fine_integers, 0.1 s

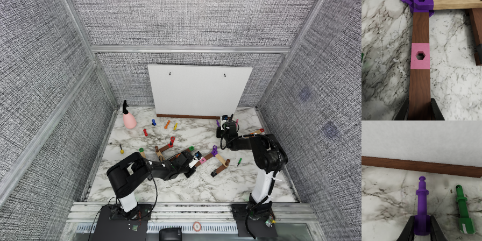R 497 -215 49, 84 11 -53, 11 -99 -2, 19. L 235 -20 19, 37 -57 -73, -84 -55 0, 26. Camera -124 59 886, 64 0 -77, 0 -100 0
49686,-21517,4862,-26806,-1299,-14833,1930,23532,-2037,1921,23210,-12589,9129,2563

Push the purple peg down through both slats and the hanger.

48065,-21129,6114,-26561,640,-12690,582,23891,-1833,1538,23483,-12520,9054,0
